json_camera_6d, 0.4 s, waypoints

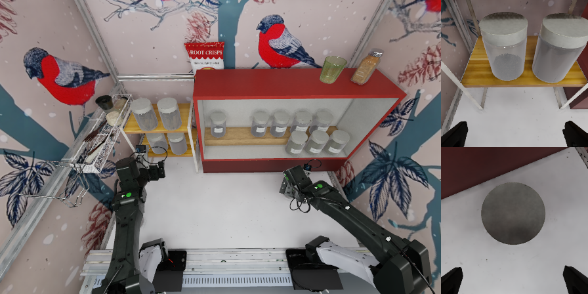R 336 189 802, 25 13 96, 91 30 -28, 91. L -291 66 764, -1 -40 92, 100 -1 1, 92. Camera 883, 0 -65 -76
{"right": {"position": [0.336, 0.189, 0.802], "rotation": [0.324, -0.945, 0.038, 0.911, 0.301, -0.281], "gripper": 0.091}, "left": {"position": [-0.291, 0.066, 0.764], "rotation": [-0.006, -0.916, -0.402, 1.000, -0.010, 0.007], "gripper": 0.092}}

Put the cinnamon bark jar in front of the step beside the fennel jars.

{"right": {"position": [0.335, 0.196, 0.807], "rotation": [0.284, -0.953, -0.102, 0.910, 0.302, -0.283], "gripper": 0.092}, "left": {"position": [-0.291, 0.066, 0.764], "rotation": [-0.006, -0.916, -0.402, 1.000, -0.010, 0.007], "gripper": 0.092}}
